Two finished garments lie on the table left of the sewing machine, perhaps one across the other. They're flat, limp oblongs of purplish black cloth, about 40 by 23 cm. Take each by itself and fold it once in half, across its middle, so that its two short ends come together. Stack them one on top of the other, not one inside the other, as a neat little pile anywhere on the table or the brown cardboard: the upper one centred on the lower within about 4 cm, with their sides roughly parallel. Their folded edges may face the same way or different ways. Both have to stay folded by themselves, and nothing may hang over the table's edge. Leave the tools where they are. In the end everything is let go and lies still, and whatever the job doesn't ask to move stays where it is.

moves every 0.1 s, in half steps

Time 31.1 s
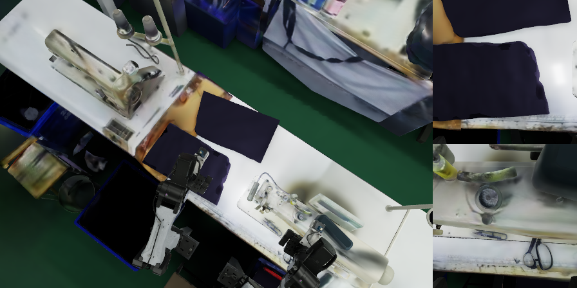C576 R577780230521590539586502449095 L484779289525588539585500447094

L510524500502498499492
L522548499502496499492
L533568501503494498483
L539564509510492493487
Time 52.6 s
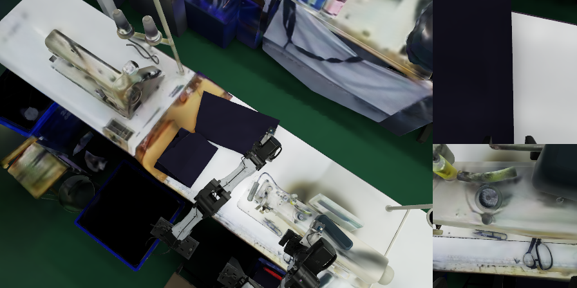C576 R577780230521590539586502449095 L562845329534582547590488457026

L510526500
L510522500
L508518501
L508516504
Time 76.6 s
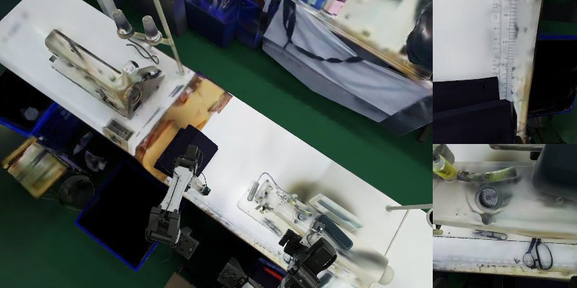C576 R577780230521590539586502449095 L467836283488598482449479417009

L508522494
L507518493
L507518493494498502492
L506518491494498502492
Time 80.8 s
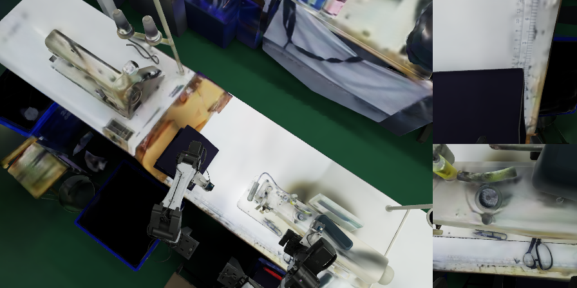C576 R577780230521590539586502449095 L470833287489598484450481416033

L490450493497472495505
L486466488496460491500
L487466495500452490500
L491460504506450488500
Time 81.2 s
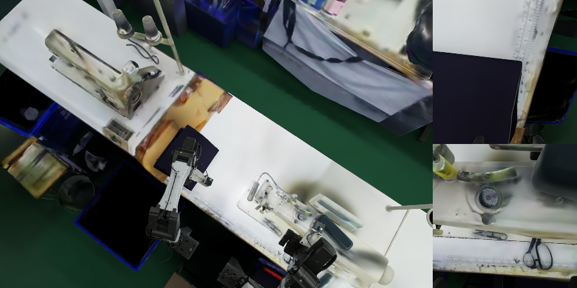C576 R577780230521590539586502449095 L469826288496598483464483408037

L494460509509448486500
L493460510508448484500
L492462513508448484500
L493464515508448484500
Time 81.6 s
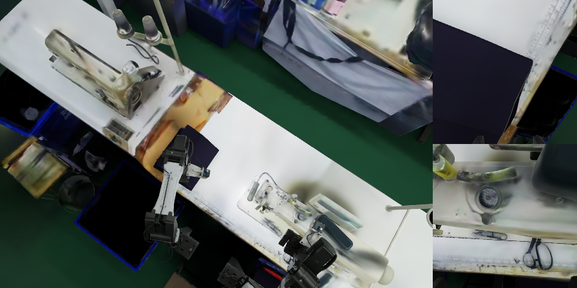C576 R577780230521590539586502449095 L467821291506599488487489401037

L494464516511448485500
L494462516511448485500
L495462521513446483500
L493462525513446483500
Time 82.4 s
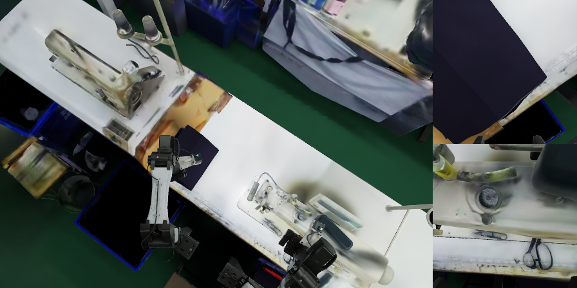C576 R577780230521590539586502449095 L464813295521598503536495407037

L492460533517446483500
L491460536517446483500
L491458536518446484500
L491458539518446484500
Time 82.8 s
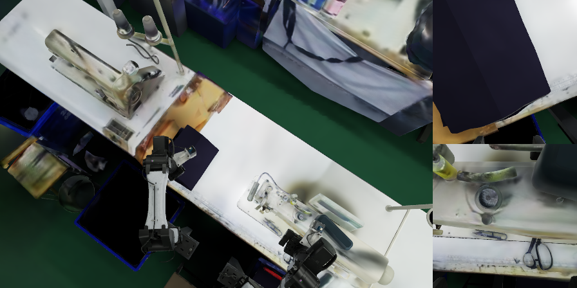C576 R577780230521590539586502449095 L463809298525596513558496418037

L488456538520446483500
L492464533518460487500
L494474526514474492500
L497482520511486495500
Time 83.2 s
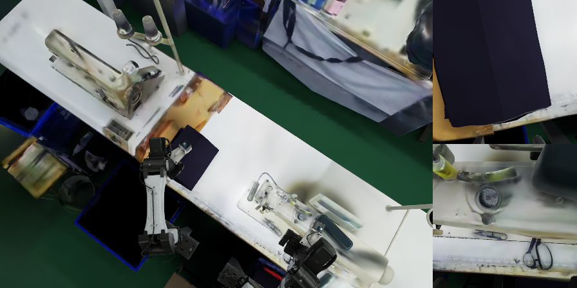C576 R577780230521590539586502449095 L462806300526594521570496429037

L497484517510492497500
L497486517510494497500
L496486515510494497500
L497486512509496499500
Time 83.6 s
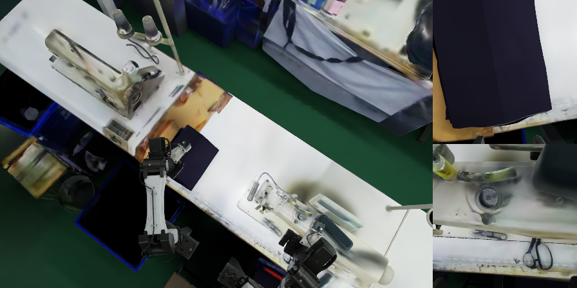C576 R577780230521590539586502449095 L462806301527593523573496432037

L497490510507498500500
L499494506
L500496503
hold
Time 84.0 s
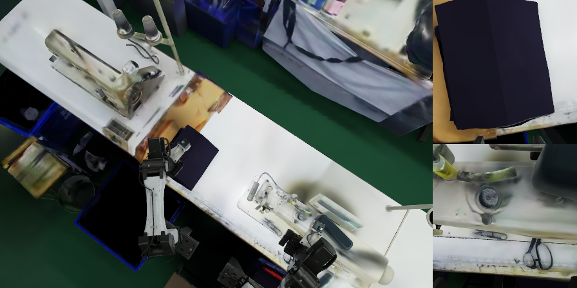C576 R577780230521590539586502449095 L462805302527593526573498432037

hold
hold
hold
hold
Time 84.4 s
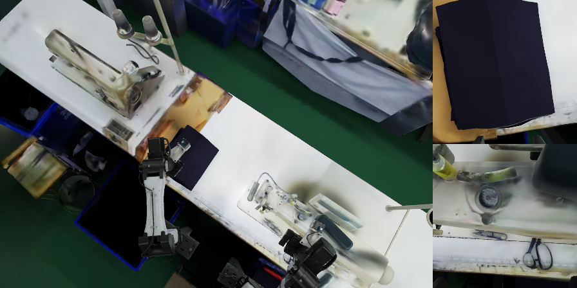C576 R577780230521590539586502449095 L462804303527593526573498432037

hold
hold
hold
hold
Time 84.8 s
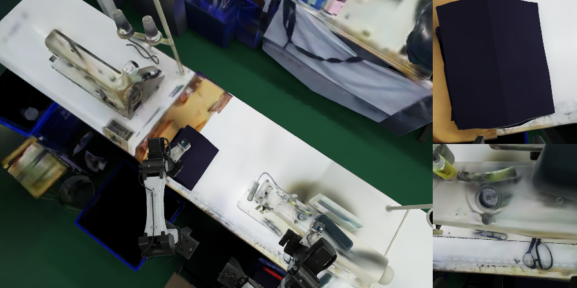C576 R577780230521590539586502449095 L462804303527593526573498432037

hold
hold
hold
hold
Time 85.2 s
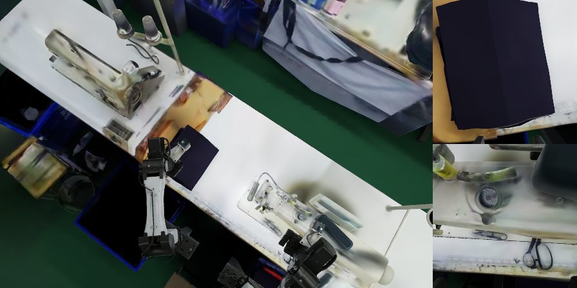C576 R577780230521590539586502449095 L462804303527593526573498432037

done
